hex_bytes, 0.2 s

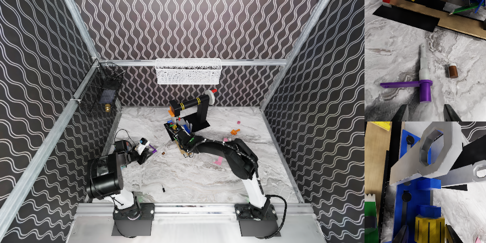R 55 826 533, 14 65 75, 74 -57 36, 40. L -209 849 442, 61 57 55, 70 -8 -71, 40. Camera 900, 0 78 63, 100 0 0

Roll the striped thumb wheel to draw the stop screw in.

7FE7E67A887F7CE82F922800800800800800800936
